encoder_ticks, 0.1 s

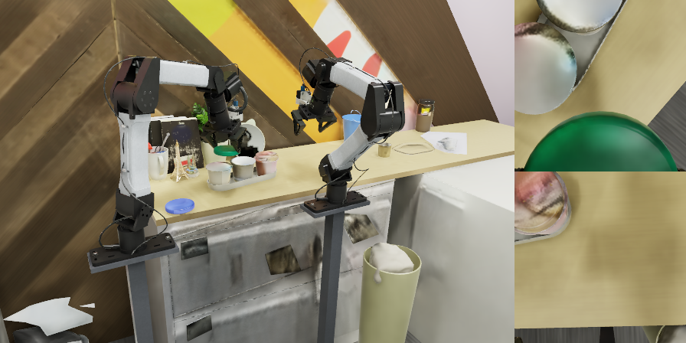R joints -1 45 56 -74 0 0, 173 -314 193, 46 -2 -89, -2 -100 1, 91. L joints -62 97 86 -58 -4 -9, 195 -29 169, 23 -29 -93, -79 -61 -1, 80. Camera -939 439 555, 83 -42 -36, -45 -89 0
2031,2556,2682,1211,2049,2044,91,1347,3149,3032,1384,2005,1950,80

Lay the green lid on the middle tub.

2031,2556,2682,1211,2049,2044,92,1384,3291,3237,1340,2017,1986,60
